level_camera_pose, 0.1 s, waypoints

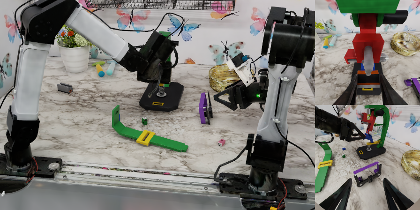R 198 508 1000, -74 33 58, 62 1 78, 68. L 3 488 1109, 17 45 88, 98 0 -19, 43. Camera 617, 0 48 88, 100 0 0
R549627500426533558562501578068 L501622527517545588598500481043

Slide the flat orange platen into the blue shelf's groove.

R550627500426534558562502578068 L501622529516544588598501481032
